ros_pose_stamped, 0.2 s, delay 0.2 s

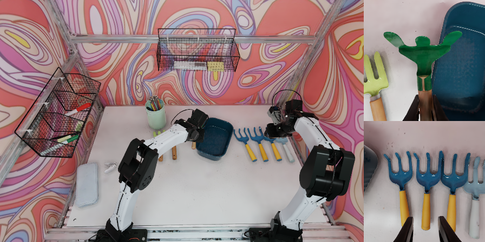R 423 -367 138, 40 10 -91, 10 -99 -6, 33. L 436 -2 103, 50 -18 -85, -22 -97 7, 17. Camera -123 67 899, 64 -1 -77, -1 -100 0
right_pose: {position: {x: 0.4231, y: -0.3672, z: 0.1379}, orientation: {x: -0.977, y: -0.042, z: -0.206, w: 0.041}}
right_gripper: {position: 0.0327}
left_pose: {position: {x: 0.4355, y: -0.0023, z: 0.1030}, orientation: {x: 0.957, y: -0.099, z: 0.266, w: 0.064}}
left_gripper: {position: 0.0172}

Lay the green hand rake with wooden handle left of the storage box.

right_pose: {position: {x: 0.4231, y: -0.3671, z: 0.1379}, orientation: {x: -0.977, y: -0.042, z: -0.206, w: 0.041}}
right_gripper: {position: 0.0332}
left_pose: {position: {x: 0.4345, y: 0.0362, z: 0.0455}, orientation: {x: 0.964, y: -0.049, z: 0.255, w: 0.061}}
left_gripper: {position: 0.0000}
